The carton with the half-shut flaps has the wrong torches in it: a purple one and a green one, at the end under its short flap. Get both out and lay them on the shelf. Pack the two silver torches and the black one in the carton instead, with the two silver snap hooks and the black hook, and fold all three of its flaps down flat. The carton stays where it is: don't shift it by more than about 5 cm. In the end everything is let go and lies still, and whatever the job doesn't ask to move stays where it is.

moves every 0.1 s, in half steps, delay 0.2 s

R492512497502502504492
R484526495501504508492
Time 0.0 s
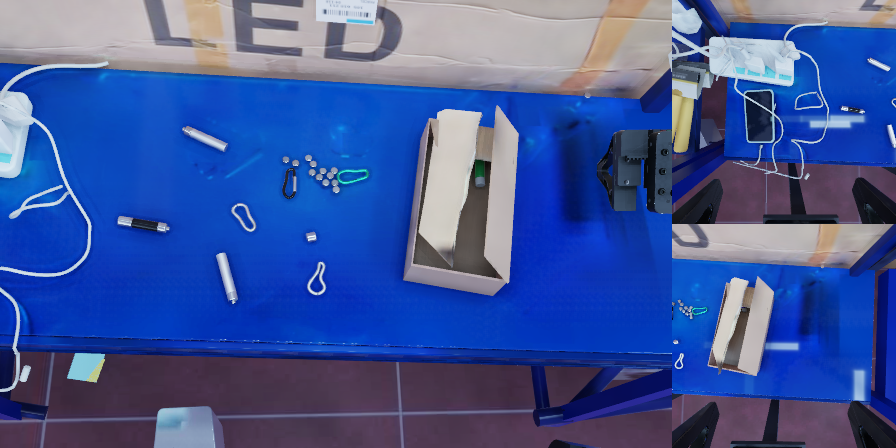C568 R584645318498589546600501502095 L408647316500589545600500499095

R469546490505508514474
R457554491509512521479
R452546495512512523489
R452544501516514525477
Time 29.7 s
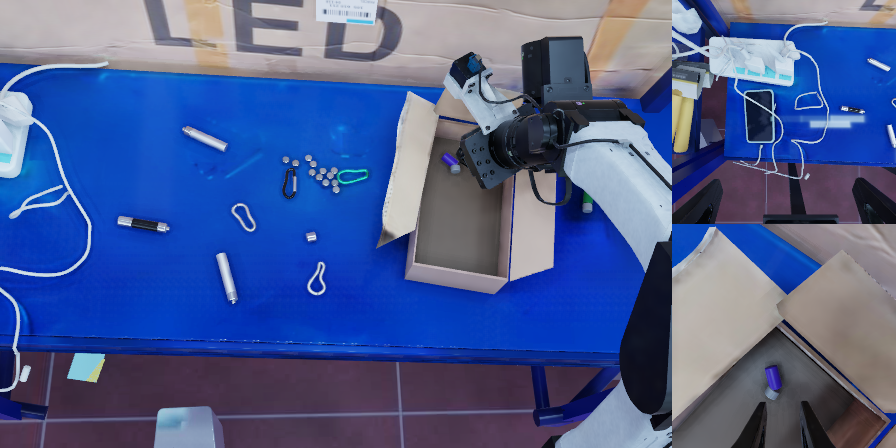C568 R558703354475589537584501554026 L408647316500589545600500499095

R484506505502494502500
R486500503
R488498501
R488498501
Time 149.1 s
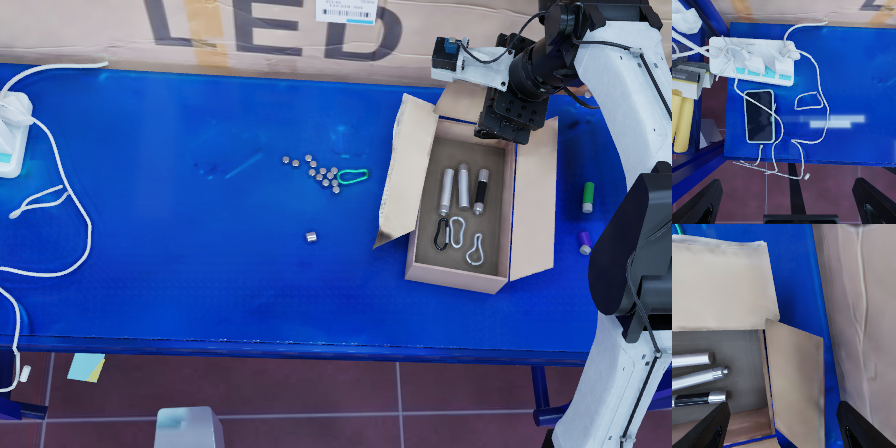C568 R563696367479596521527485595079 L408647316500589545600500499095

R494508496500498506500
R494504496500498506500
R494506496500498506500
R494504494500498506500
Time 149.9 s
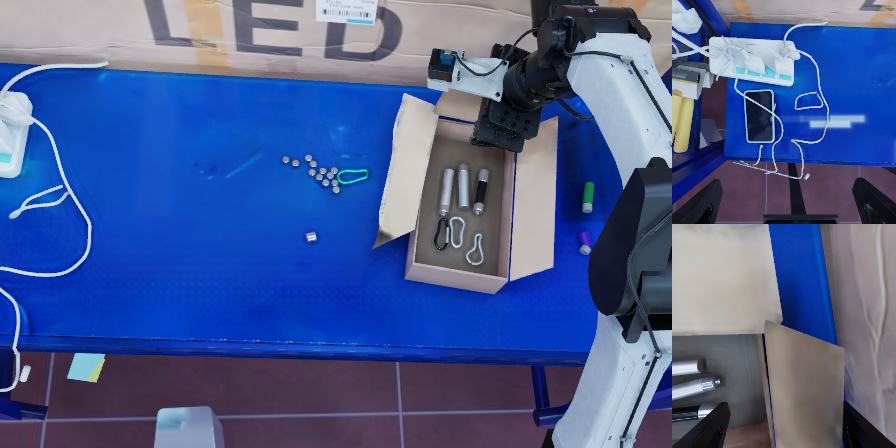C568 R563700368479595522527484595079 L408647316500589545600500499095

R495490492498498506500
R494490494498498506500
R494488494498498506500
R494488494498498506500
R494488494498498506500
R494490494498498506500
R494490494498498506500
R494490494
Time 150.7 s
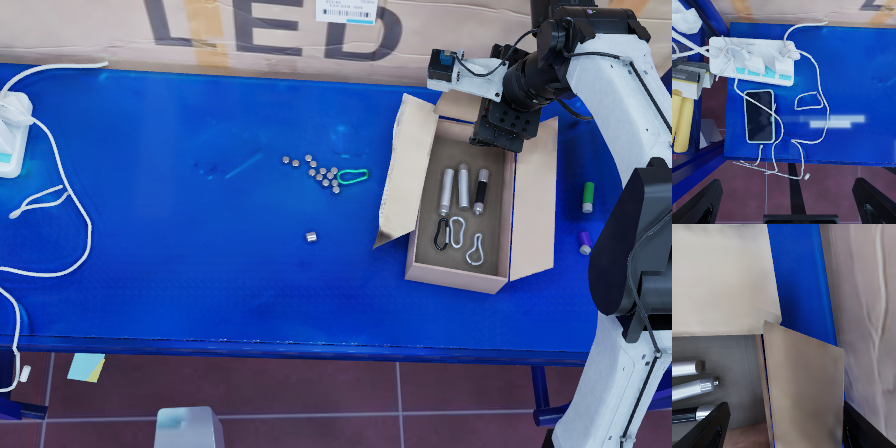C568 R563700368479595522527484595079 L408647316500589545600500499095

R494490494
R494490494
R496490494
R498490498
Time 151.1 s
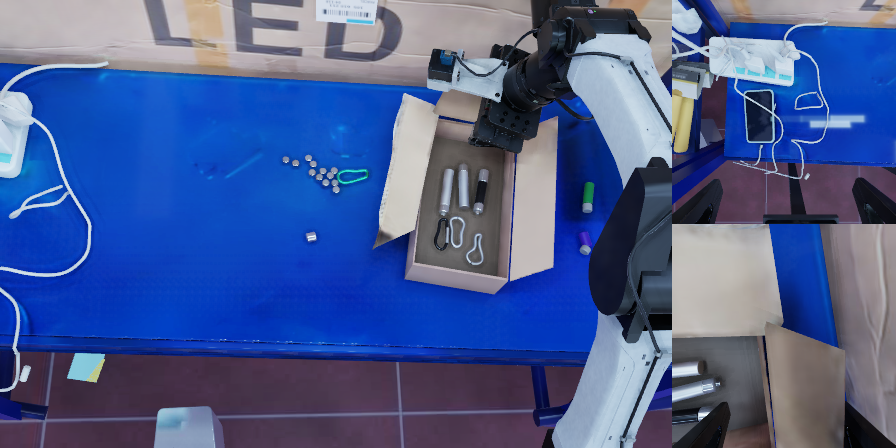C568 R562700367477595521526485595079 L408647316500589545600500499095

R500492498
R500494500
R500494500
R500494500
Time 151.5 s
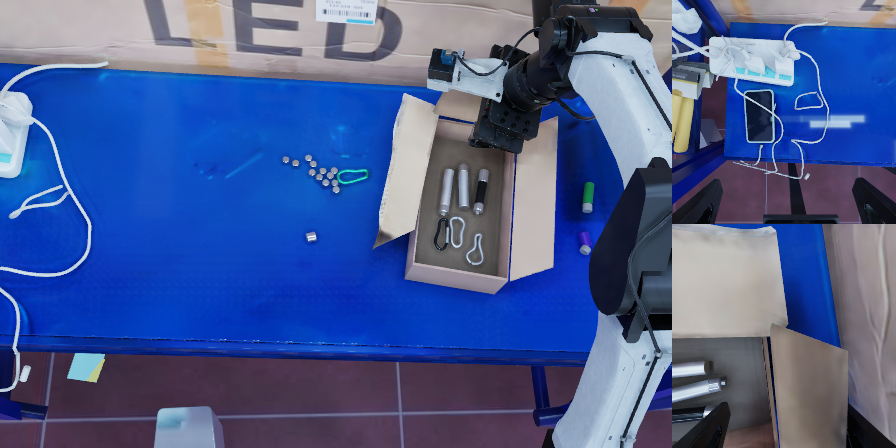C568 R562700367477595520526486595079 L408647316500589545600500499095

R500494500
R500494500
R500494500
R500494500
R500494500
R500486494
R499478488
R498470478
R496462470
R493460455494500504500
R490466441485500509500
R487486433479502515500
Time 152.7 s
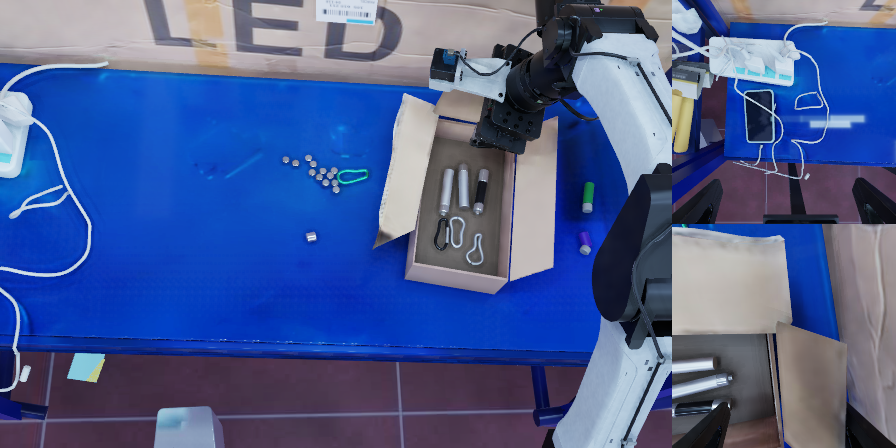C568 R562696364476595521526485595079 L408647316500589545600500499095

R483498423475506520500
R482514419474508522500
R483520427476508522500
R486516447483508519500
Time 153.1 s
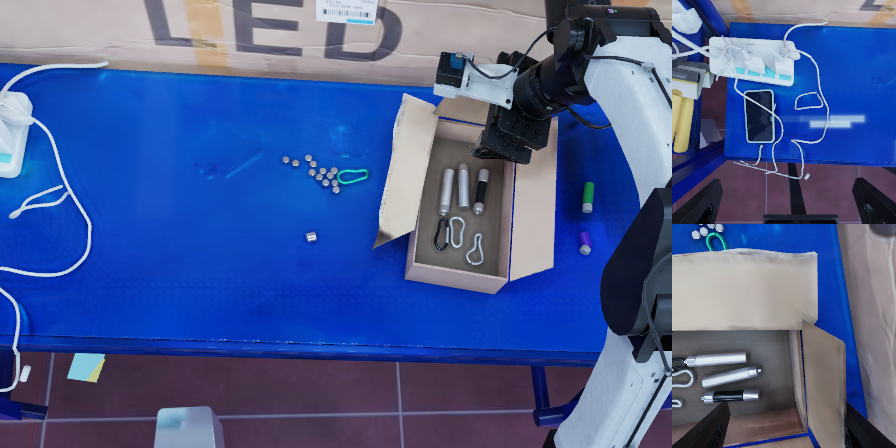C568 R560695356469594513527496596079 L408647316500589545600500499095

R488514465489508513500
R492514473493506508500
R491514479498504504500
R493514483
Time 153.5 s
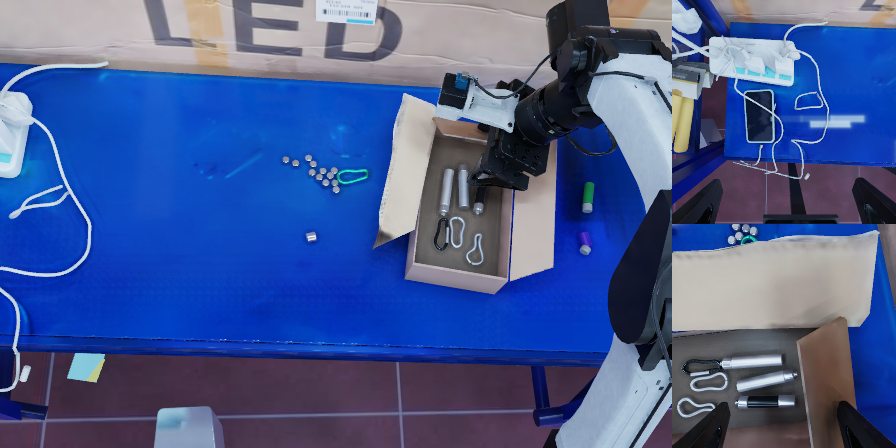C568 R559699350463593507529505596079 L408647316500589545600500499095

R495512490
R495512492
R495512492
R495512492
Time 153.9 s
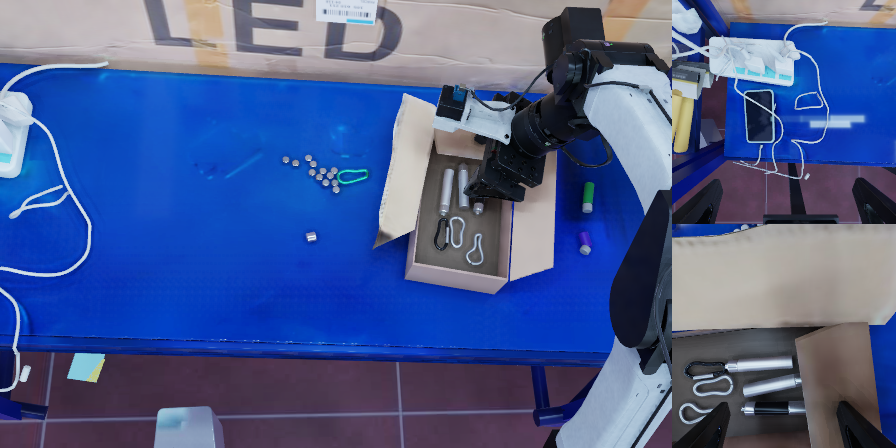C568 R559702349463593506529505595079 L408647316500589545600500499095

R495512492
R497510492
R497510490
R495510490496504502500
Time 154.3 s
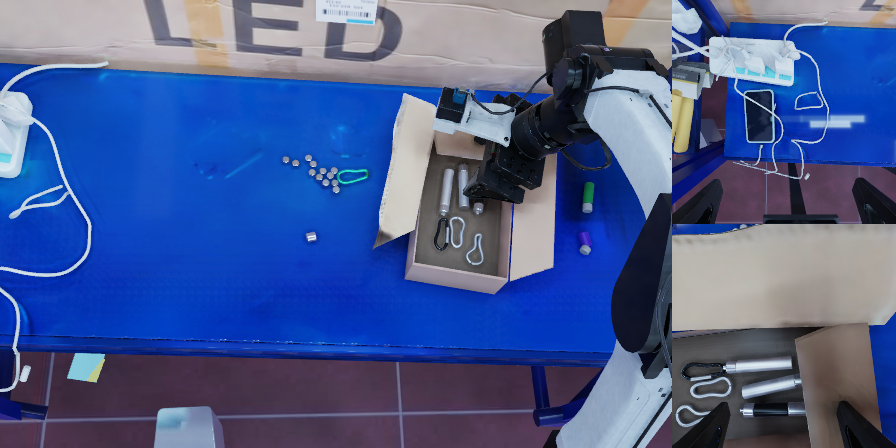C568 R559702349463592508529504596079 L408647316500589545600500499095

R495510490496504502500
R495510490496504502500
R495510488
R497510488
R497510490
R497510492
R497510492
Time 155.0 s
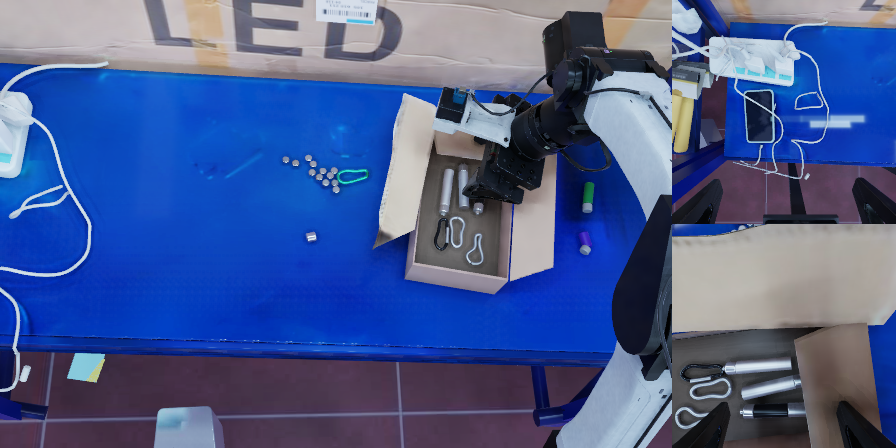C568 R559702349462592509530503595079 L408647316500589545600500499095

R497510492
R497510492
R497510490
R497510492
R499510492
R499508492
R499508492
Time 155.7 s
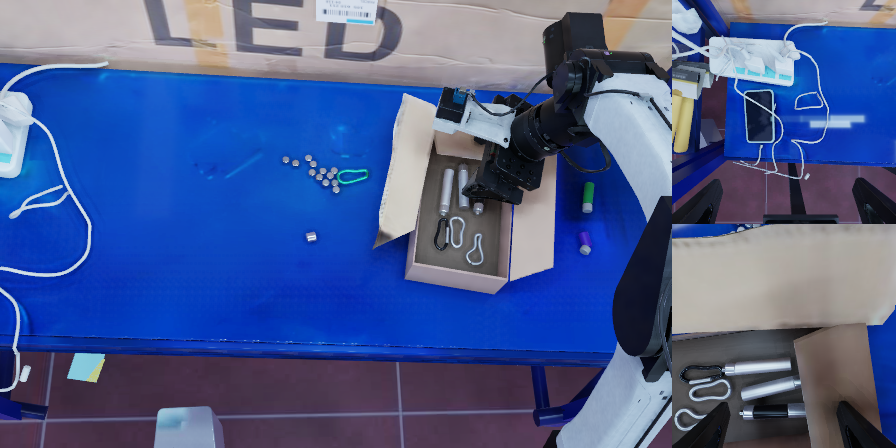C568 R559702349462592509531503595079 L408647316500589545600500499095

R501494490496502502500
R505480490496504504500
R515450487497508510483
R527422484499512516483
R545412481502518522475
R555412482508518525484
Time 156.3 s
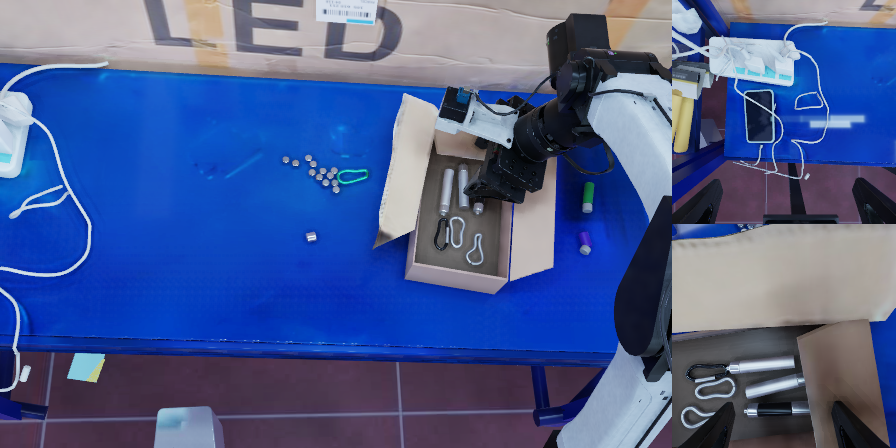C568 R560700347459591508534507594063 L408647316500589545600500499095

R564436472510518529471
R569460467508516529479
R561478464506512527489
R559482466508510527483
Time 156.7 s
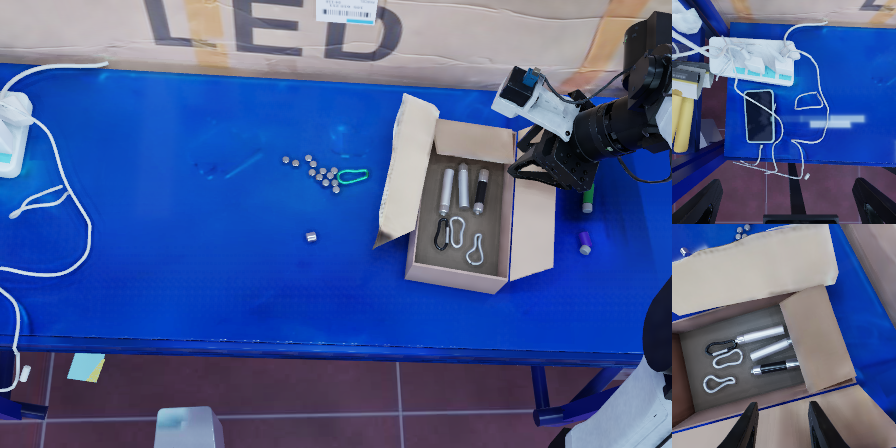C568 R573691344450585518546509588027 L408647316500589545600500499095

R558480468510508529484
R542480473510504523491
R532488476509504521489
R520500477507502521489
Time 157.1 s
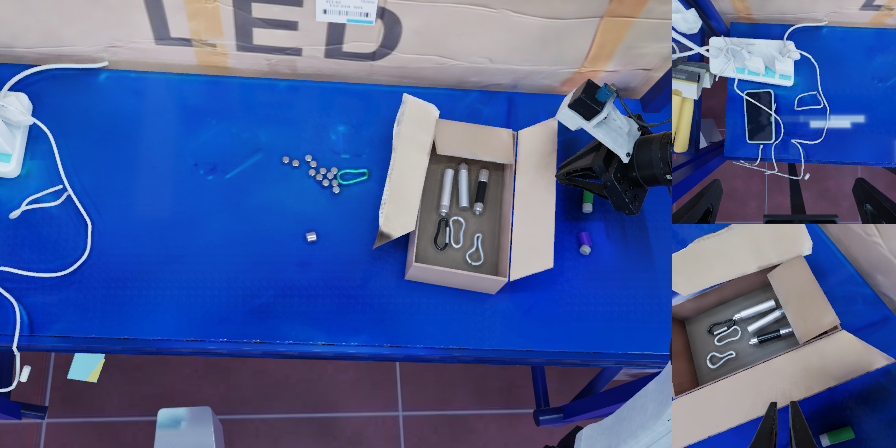C568 R585690340443578526554512583011 L408647316500589545600500499095

R507526482505502518500
R501550488503502514500
R490568497503500510500
R487572507506500506500
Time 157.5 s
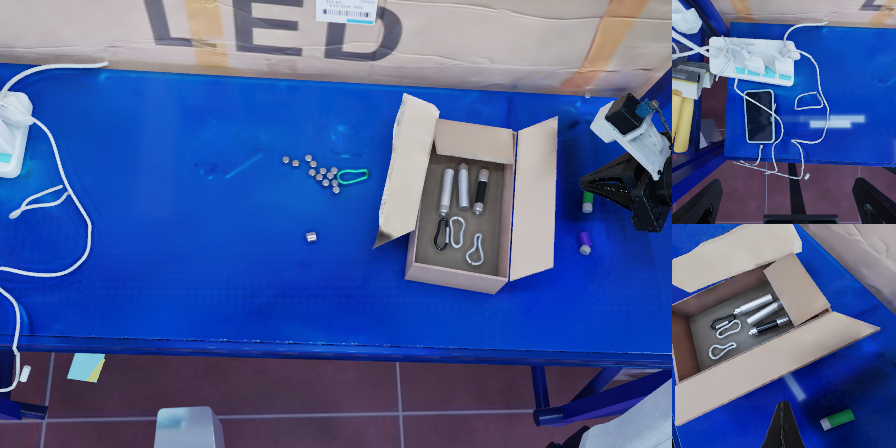C568 R588693336437572529556516581000 L408647316500589545600500499095

R481544515508500505500
R473516520508500503500
R464486524508500503500
R454470521
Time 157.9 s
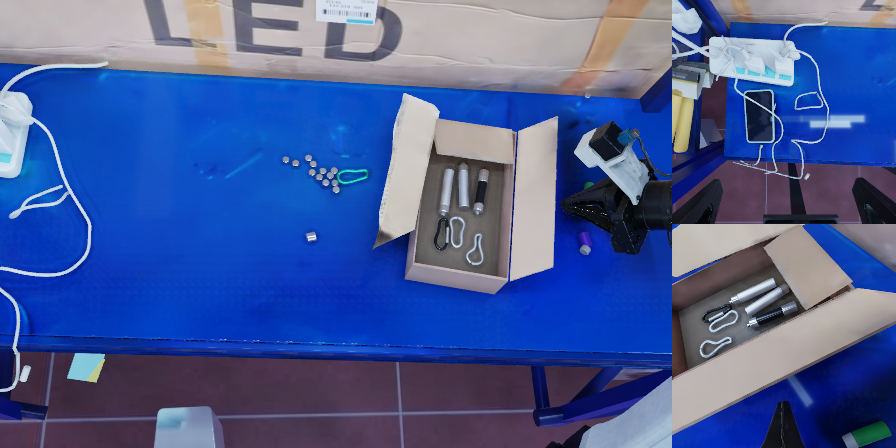C568 R585702336435570530556517581000 L408647316500589545600500499095

R449458518502504494500
R443452516499508488500
R437464516493512479500
R441482516488516473500
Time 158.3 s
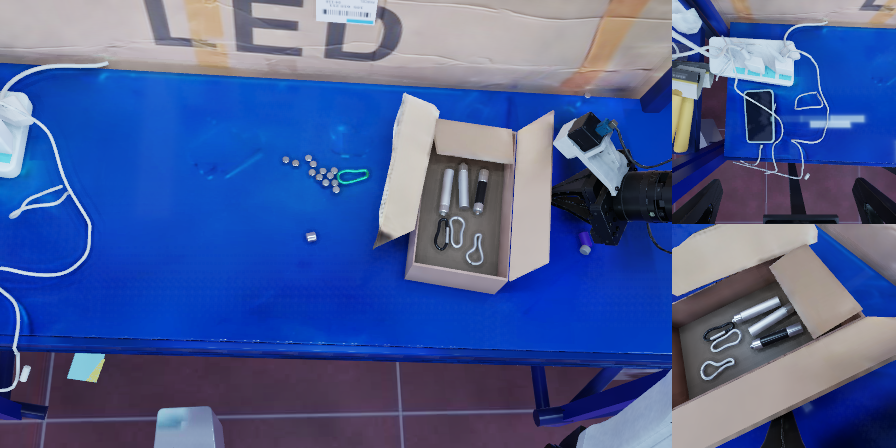C568 R577698338436570530555516582000 L408647316500589545600500499095

R469496512490516477500
R479510513488520475500
R485516513490520473500
R489516513492518473500
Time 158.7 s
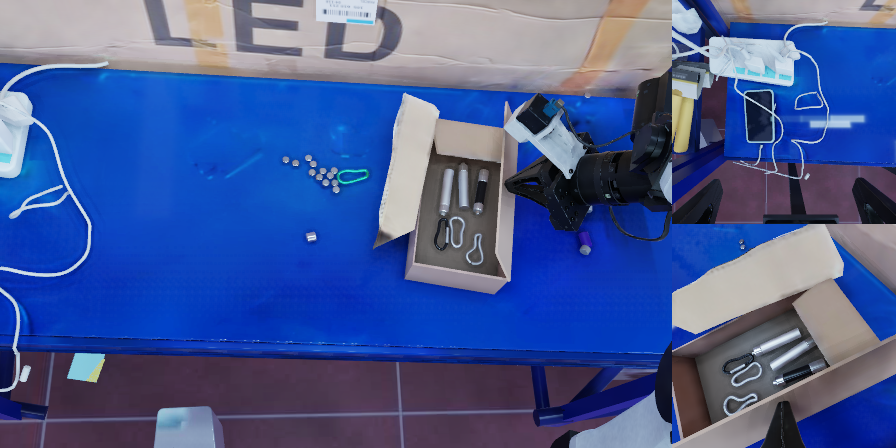C568 R566696339443577527559516579000 L408647316500589545600500499095

R491516513496514476500
R505516514499514480500
R509516513501512482500
R509514513501510482500
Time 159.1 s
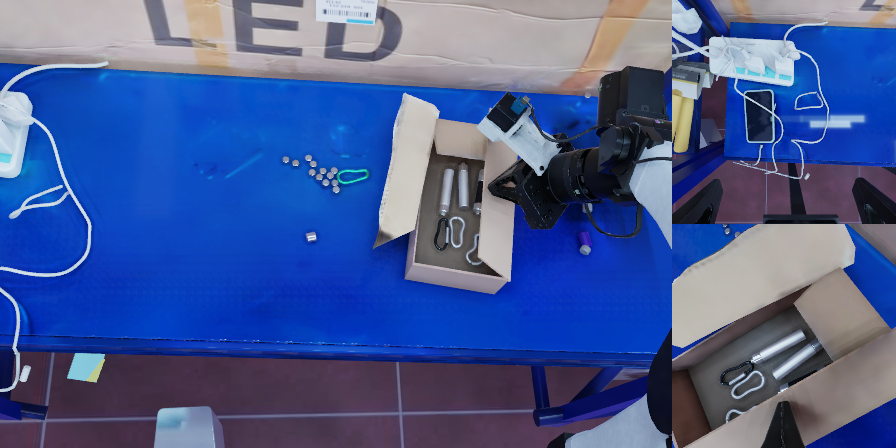C568 R563700339451584525565515575000 L408647316500589545600500499095

R507512513501508484500
R507514513501506484500
R507516511501506486500
R507516511501504486500
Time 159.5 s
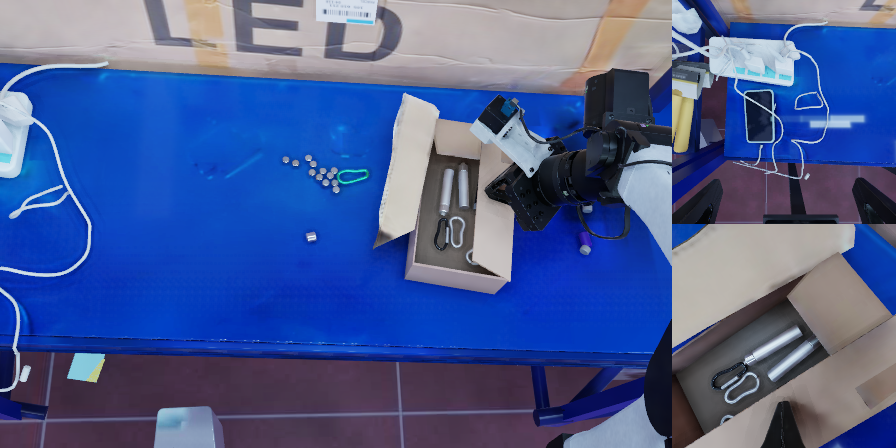C568 R563702339456586525568513572000 L408647316500589545600500499095

R507516511503504486500
R507516509503502488500
R507516509503502488500
R507516509503500490500
